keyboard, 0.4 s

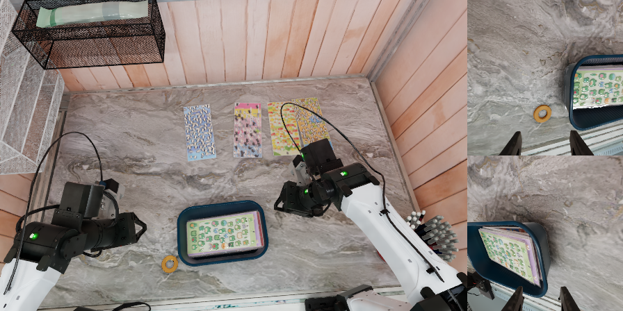R 118 723 203, -45 89 2, 89 46 -8, 32. L -244 698 143, 31 91 26, 93 -35 11, 42. Camera 861, -1 90 44, 100 1 0

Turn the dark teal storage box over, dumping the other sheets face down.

R> a23 f33 s19 k2 q7 l2 x1
